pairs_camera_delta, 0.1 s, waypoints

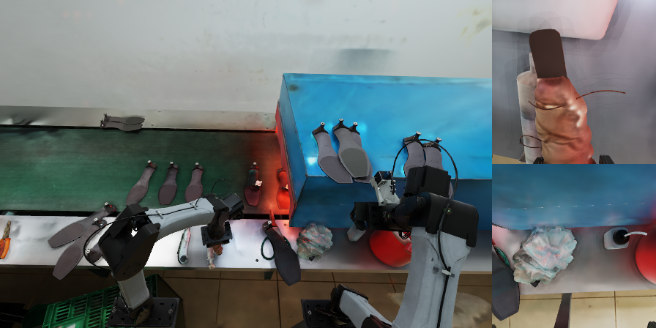R 346 148 606, -1 24 97, 100 5 0, 92. L -107 297 810, -6 70 71, 96 -14 22, 33. Camera 856, 2 -67 -75

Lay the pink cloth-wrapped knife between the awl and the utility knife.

R: position x=+0 y=+0 z=+0 rotation rx=+0.1 ry=+0.0 rz=+0.0 | L: position x=+9 y=-12 z=-10 rotation rx=+1.5 ry=+1.2 rz=-0.9 grip=-10
